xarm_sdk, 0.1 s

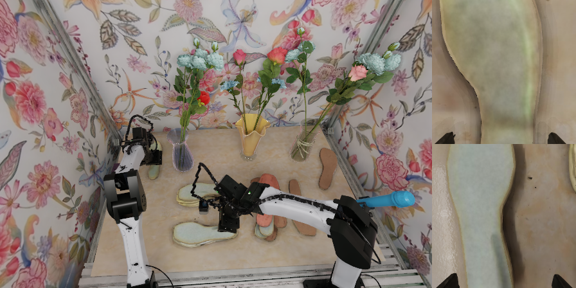R 228 63 93, 5 43 -90, 99 -10 0, 73. L 557 373 34, 41 0 -91, 0 -100 0, 72. Camera -80 79 883, 65 -2 -76, -5 -100 -2
right.set_servo_cartesian([227.9, 63.2, 93.2, 179.7, -25.5, 84.3])
right.set_gripper_position(662)
left.set_servo_cartesian([557.4, 372.6, 33.8, -179.9, -24.0, 0.2])
left.set_gripper_position(658)

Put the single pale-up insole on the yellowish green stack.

right.set_servo_cartesian([259.7, -19.0, 126.0, 180.0, -22.0, 65.1])
right.set_gripper_position(653)
left.set_servo_cartesian([551.3, 371.0, 22.0, -180.0, -22.3, -0.8])
left.set_gripper_position(654)
